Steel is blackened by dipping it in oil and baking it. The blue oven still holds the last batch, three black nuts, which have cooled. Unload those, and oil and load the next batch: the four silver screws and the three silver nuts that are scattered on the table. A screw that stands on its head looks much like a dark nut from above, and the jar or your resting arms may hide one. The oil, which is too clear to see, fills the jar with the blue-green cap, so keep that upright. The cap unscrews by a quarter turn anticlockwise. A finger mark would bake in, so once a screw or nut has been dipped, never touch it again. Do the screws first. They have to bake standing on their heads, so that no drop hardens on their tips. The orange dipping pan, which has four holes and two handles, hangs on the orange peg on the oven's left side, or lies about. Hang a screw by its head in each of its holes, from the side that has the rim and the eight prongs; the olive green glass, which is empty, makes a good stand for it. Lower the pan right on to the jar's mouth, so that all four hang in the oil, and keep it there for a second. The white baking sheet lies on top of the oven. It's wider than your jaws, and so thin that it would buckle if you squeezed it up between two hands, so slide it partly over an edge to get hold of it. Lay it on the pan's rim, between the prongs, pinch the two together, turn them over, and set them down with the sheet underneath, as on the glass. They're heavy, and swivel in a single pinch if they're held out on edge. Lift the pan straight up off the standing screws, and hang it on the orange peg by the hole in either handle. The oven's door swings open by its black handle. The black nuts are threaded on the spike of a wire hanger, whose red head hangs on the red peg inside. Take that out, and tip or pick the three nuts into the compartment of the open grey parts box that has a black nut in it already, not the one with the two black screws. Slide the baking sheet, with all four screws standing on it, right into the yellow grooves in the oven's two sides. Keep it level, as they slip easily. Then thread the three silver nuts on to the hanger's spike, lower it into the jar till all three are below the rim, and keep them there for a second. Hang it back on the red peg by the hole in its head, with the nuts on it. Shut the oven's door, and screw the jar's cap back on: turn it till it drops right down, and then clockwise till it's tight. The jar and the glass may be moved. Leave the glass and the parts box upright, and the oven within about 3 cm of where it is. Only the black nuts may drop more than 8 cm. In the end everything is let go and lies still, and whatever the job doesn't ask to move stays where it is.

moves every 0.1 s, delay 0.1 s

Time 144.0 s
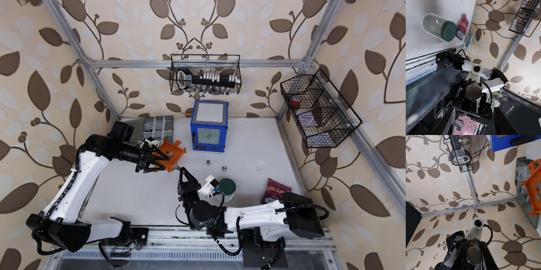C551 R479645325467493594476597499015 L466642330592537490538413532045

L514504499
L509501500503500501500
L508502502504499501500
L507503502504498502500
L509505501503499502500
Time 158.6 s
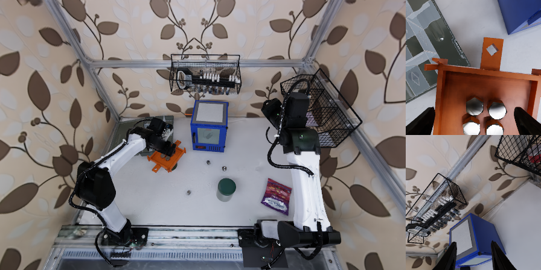C551 R562615377501537593569567473040 L450691379515592536591501460093

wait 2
L500499499
L500497499
L500488499
L500480499
L506471495500502500500
L513464492501504499500
L524473482500507499500
L530483474500509499500
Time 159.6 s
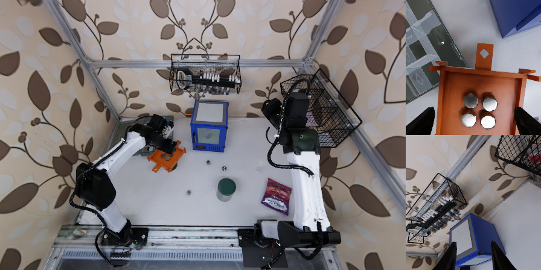C551 R562615377501537593569567473040 L453685378516592537590501457093

L529489472500509499500
L529490472501509498500
L529494472501509498500
L531497472501510498500
L525497479501508498500
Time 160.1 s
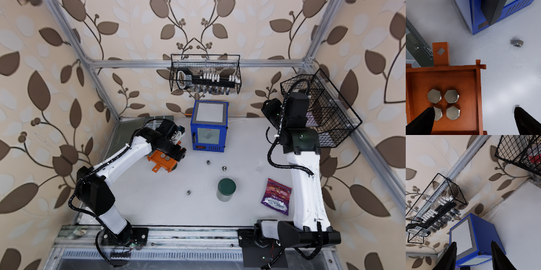C551 R562615377501537593569567473040 L466684367522592533583500444093

L526495481502507497500
L529494481503508497500
L535495477503509496500
L528494481503508496500
L527495483502507496500
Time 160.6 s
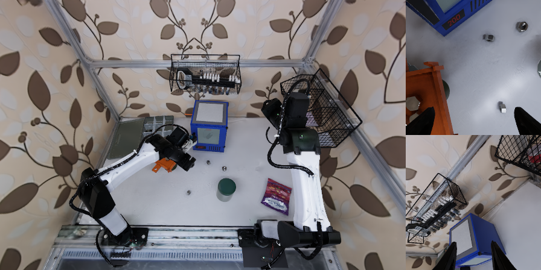C551 R562615377501537593569567473040 L479685358527592530574500433093

L528494482502508496500
L534495478503509496500
L530496481502508497500
L530498482502508497500
L530500483501508497500
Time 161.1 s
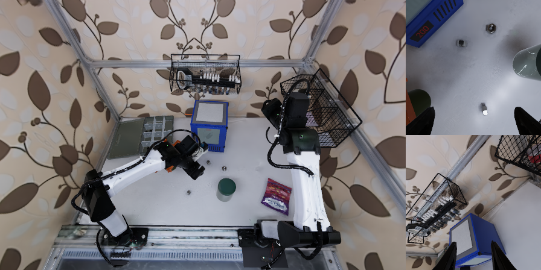C551 R562615377501537593569567473040 L491685348533590528565499424093

L536502480501509497500
L532503484501508498500
L533501484501508497500
L535497485502508496500
L540494483503509495500
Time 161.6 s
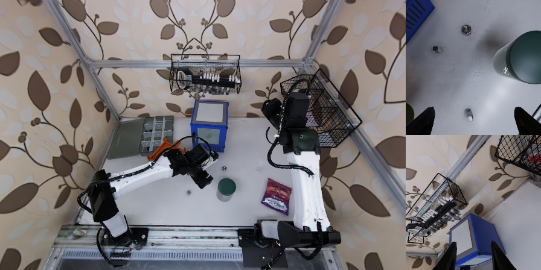C551 R562615377501537593569567473040 L501688339536590523555499417093

L537493485502508495500
L532494489502507496500
L527494492502506496500
L525494493502506496500
L524494492501506497500
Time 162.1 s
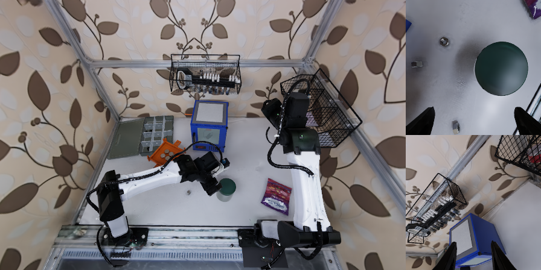C551 R562615377501537593569567473040 L512689332541589520546499411093

L521493494501505497500
L519493496501504497500
L515495496501504497500
L515495496501504497500
L515495496501504497500
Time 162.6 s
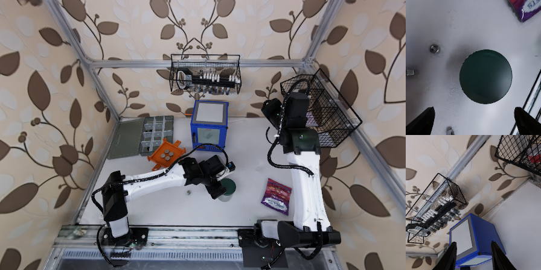C551 R562615377501537593569567473040 L517689329542589519542499409093

L516494496501504497500
L515493497501504497500
L513492499501503497500
L510493501501502497500
L509494502501502497500
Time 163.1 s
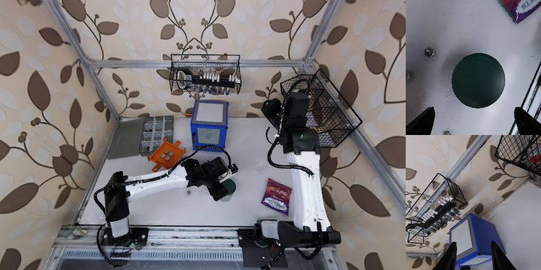C551 R562615377501537593569567473040 L519689327543588518540499408093

L508494502501502498500
L508494501501502498500
L507495501
L504497500
L502499499
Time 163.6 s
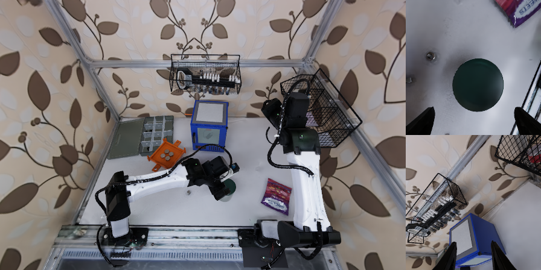C551 R562615377501537593569567473040 L520688328545588519539500408093

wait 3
L503502500
L505504501
L509510502
L511514503
L509510502
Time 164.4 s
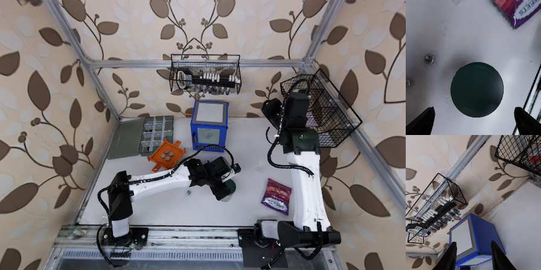C551 R562615377501537593569567473040 L522690328544588519538500408093

L508509502
L508506503
L507504503
L506506503
L505506502
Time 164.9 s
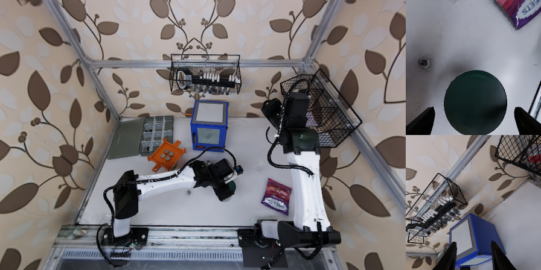C551 R562615377501537593569567473040 L525695329544588518538500407093

L504505502
L504506502
L504506502
L504508502
L503506502
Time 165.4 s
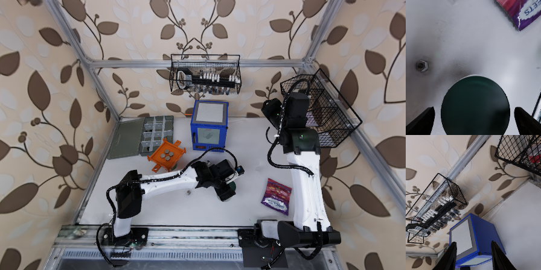C551 R562615377501537593569567472040 L527697330545588518538500407093

L502504501
hold
hold
hold
hold
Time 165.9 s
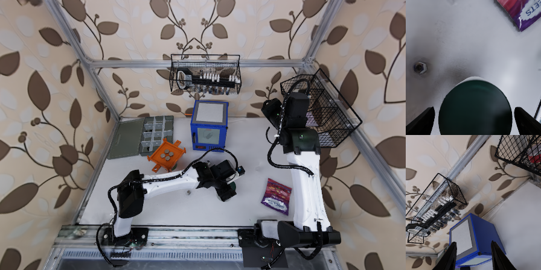C551 R562615377501537593569567472040 L528698330545587518538500407093

L499501500499499500460
L499501500499499500460
L499501500499500500460
L499501500499500500460
L499501501499499500460
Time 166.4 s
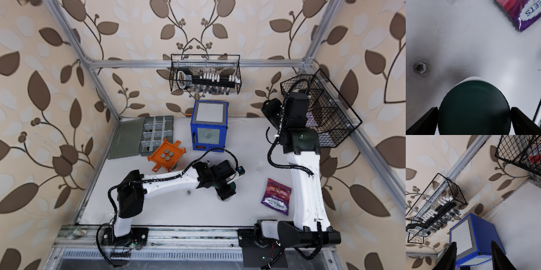C551 R562615377501537593569567472040 L528698330545587518538500407085

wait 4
L499498499
L500495499
L500487499
L499480500
L499471500
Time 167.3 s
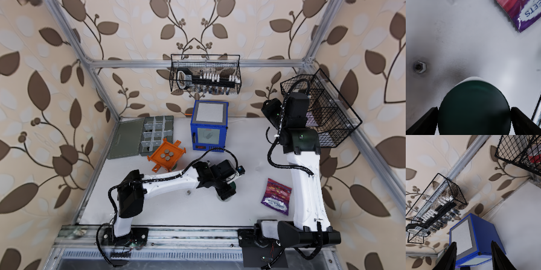C551 R562615377501537593569567472040 L528696330545587518538499408085

L498468500
L491468500500499501490
L485471501500497502490
L470476502498492504490
L459474504498487504490
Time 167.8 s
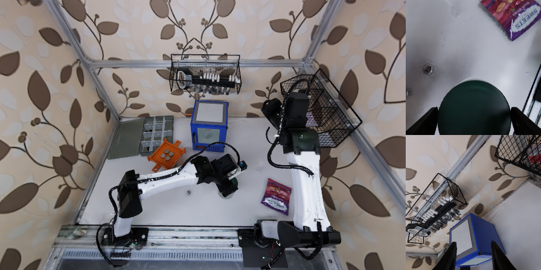C551 R562615377501537593569567472040 L528688330545587518539498408084

L462472505499487501490
L455471507500485500490
L450478507500483502490
L446485507500482504490
L444487507500481504490
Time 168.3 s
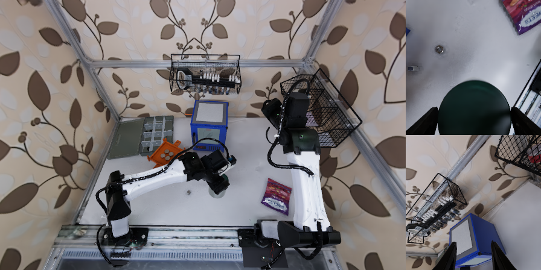C551 R562615377501537593569567472040 L514681331540589521555495417084

L443488506500480504490
L444489505500480503490
L444490503501480503490
L443492502501480503490
L444494501501480504490
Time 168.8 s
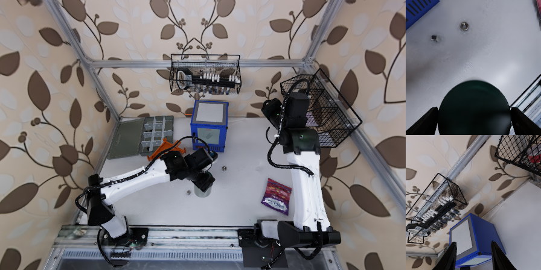C551 R562615377501537593569567472040 L497679331533591526572494431084

L443495501501480504490
L442497500501479504490
L442499498501480505490
L442500497502480505490
L442502495502479505490
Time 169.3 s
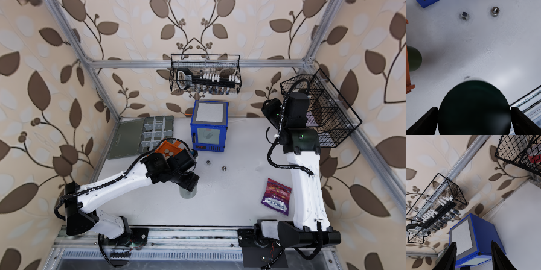C551 R562615377501537593569567472040 L480678331525592531586494449084

L443504495502480505490
L442505495502479505490
L442507495502479505490
L445508494502480505490
L444509496502477506490
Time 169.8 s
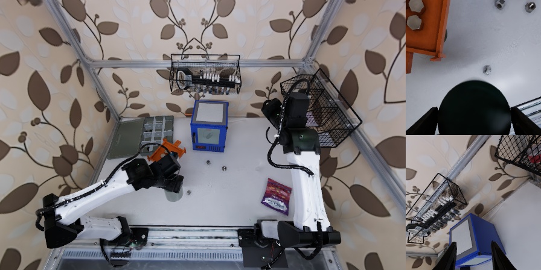C551 R562615377501537593569567472040 L462680328517592535595494471084

L443510498502474506490
L444510503502472507490
L447510506502471507490
L451508508503471507490
L452508508503471507490
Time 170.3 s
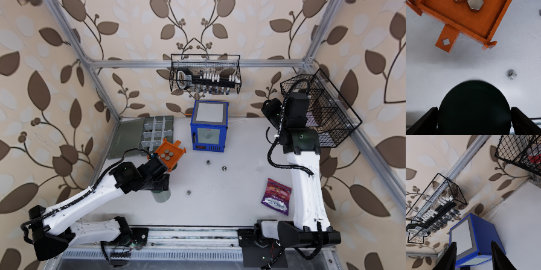C551 R562615377501537593569567472040 L447683330503592539600495503084

L451507506503471508490
L451507504504471508490
L451507501504471508490
L450506499504471508490
L450505498504471508490
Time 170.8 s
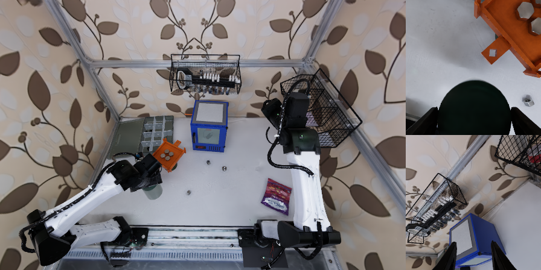C551 R562615377501537593569567472040 L435686333489591539594497534084

L450504496504471509490
L452506494503473509490
L453506492503474510490
L459509491503478509490
L465512490502483509490
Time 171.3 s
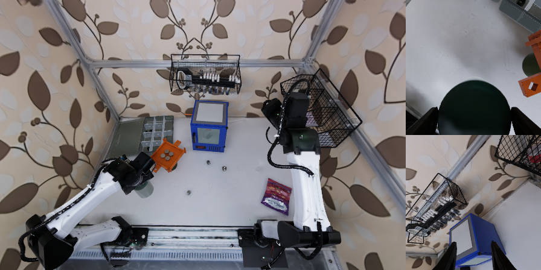C551 R562615377501537593569567472040 L421689335473589536575496566084

L473515491501489508490
L480514494501493508490
L484511496501496507490
L486508497502498507490
L486508496501499507490
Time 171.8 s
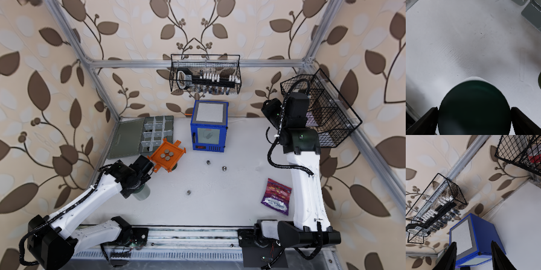C551 R562615377501537593569567472040 L418695333469589534569497572084

L486508496501499507490
L486505496500499507490
L486505496500499507490
L485505495500499507490
L485506494500499508490
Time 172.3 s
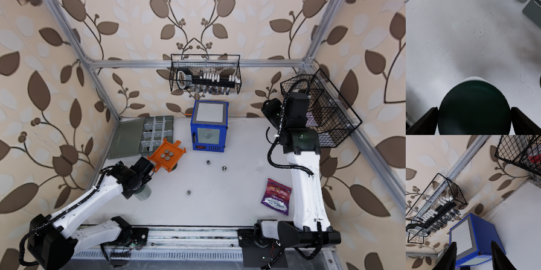C551 R562615377501537593569567472040 L418697334469589534569496572084

L485503494499499508490
L485502494499499508490
L486502494499499508490
L486502494499499508490
L486502494499499508490
L487502493498500507490
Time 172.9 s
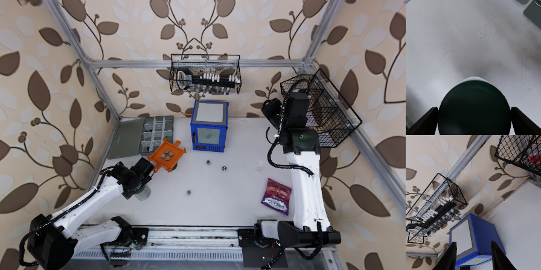C551 R562615377501537593569567472040 L417698334467588535568496573084

L490502493498500505490
L492502493497500504490
L494502494497500503490
L496502496497500502490
L497502496
